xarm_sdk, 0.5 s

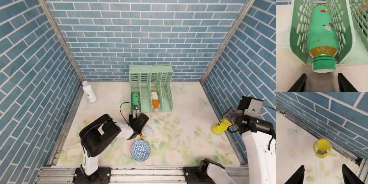R 221 -465 251, 42 -58 -70, -81 -59 0, 64. L 364 65 35, 85 3 -52, 2 -100 -1, 55. Camera -53 61 800, 64 -1 -77, -1 -100 1
right.set_servo_cartesian([220.6, -465.1, 250.6, 179.8, -45.3, -53.8])
right.set_gripper_position(601)
left.set_servo_cartesian([363.7, 64.6, 34.7, -178.5, -58.5, 0.2])
left.set_gripper_position(516)

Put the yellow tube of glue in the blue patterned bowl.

right.set_servo_cartesian([220.4, -465.0, 250.7, 179.8, -45.3, -54.0])
right.set_gripper_position(610)
left.set_servo_cartesian([308.9, 57.7, 85.3, -183.2, -40.3, 9.8])
left.set_gripper_position(401)
